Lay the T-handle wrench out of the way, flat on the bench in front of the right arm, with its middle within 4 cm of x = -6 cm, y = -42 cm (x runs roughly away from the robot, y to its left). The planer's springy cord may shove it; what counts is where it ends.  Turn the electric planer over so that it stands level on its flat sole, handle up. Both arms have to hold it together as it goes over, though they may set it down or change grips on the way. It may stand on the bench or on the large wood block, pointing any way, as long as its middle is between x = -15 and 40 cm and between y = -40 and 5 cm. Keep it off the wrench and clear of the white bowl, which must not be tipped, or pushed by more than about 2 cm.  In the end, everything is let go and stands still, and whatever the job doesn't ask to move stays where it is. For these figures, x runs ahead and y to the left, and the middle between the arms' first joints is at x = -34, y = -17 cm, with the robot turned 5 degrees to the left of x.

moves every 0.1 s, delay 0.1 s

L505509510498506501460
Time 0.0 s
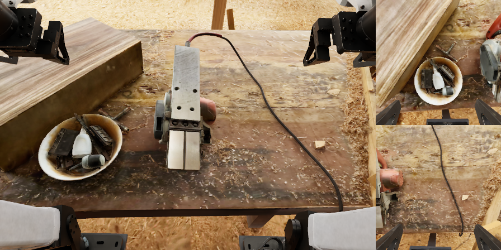C551 R569560339498589547600502501095 L433564339500590544600500498094

L510519521496511501460
L512525527495514502464
L514530531494517502484
L514528532495518502491
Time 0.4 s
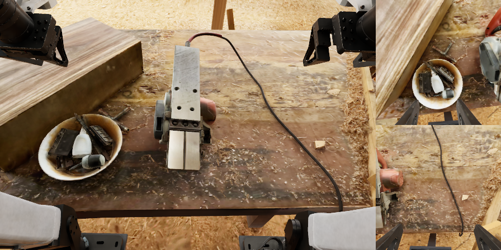C551 R569560339498589547600502501095 L435570344503592540599501490044

L514525530496518502500
L515527530496519502500
L515528529496519502500
L516530530496519501500
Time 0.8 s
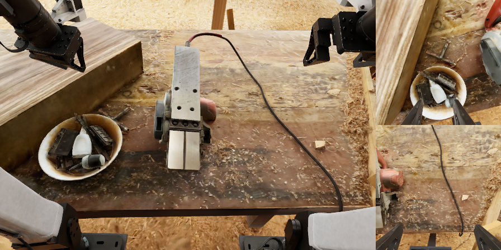C551 R569560339498589547600502501095 L439579353507594532596502473040

L512520521498514500500
L510521519499513500500
L510523518500513500500
L512533521498515500500
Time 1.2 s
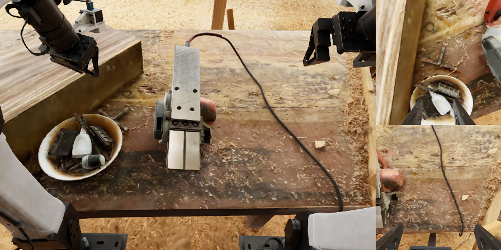C551 R569560339498589547600502501095 L442587360509596528592502461040

L511532516496513500500
L510535513496512500500
L509536511497511500500
L509540511497511499500
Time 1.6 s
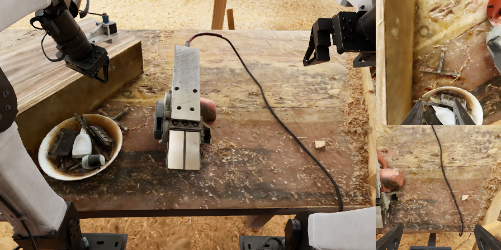C551 R569560339498589547600502501095 L444597365511596524587502451040

L508535509497509499500
L507531508498508499500
L507525507499508499500
L507523506499507499500
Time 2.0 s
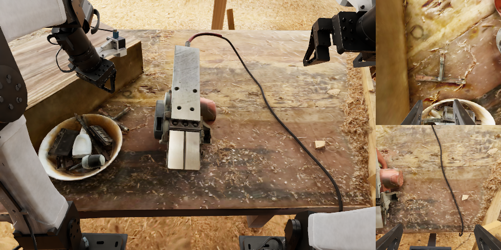C551 R569560339498589547600502501095 L445608368512597521583502445040

L506523505498507499500
L506521503497506498500
L506518501497505498500
L506516499497504498500
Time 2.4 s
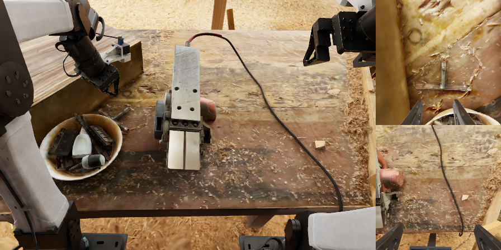C551 R569560339498589547600502501095 L446613370512597520581502441040

L506515498497504498500
L506515498497504498500
L506516498496504498500
L506514497496504498500
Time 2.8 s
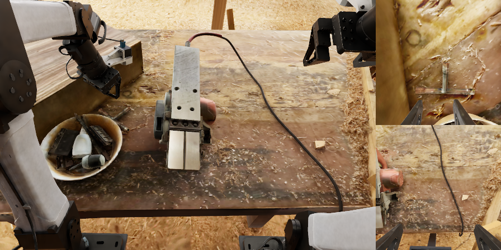C551 R569560339498589547600502501095 L446616371512597520580503440040

L506511496497503498500
L505507496497503498500
L505506495497503498500
L505505495497503498500
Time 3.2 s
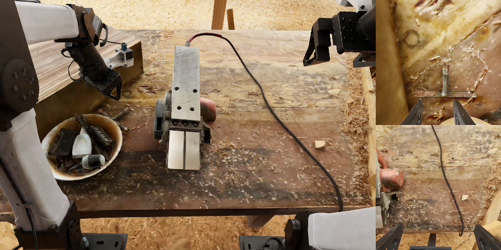C551 R569560339498589547600502501095 L446617371512597520579502439040

L505505495497502498500
L505505495497502498500
L503505495497501499500
L502503496
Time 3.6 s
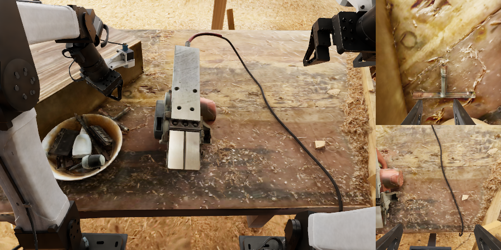C551 R569560339498589547600502501095 L447618371514597519578501437040

L500502497
L500501498
hold
hold
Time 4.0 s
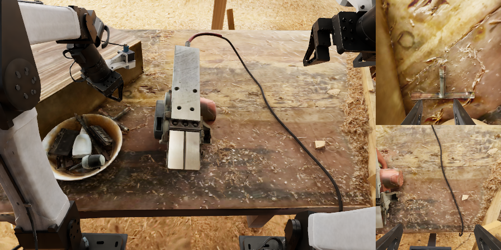C551 R569560339498589547600502501095 L448618371514597518578500437040

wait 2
L503514499
L506526499
L507531499500498500500
L505527506503498500500
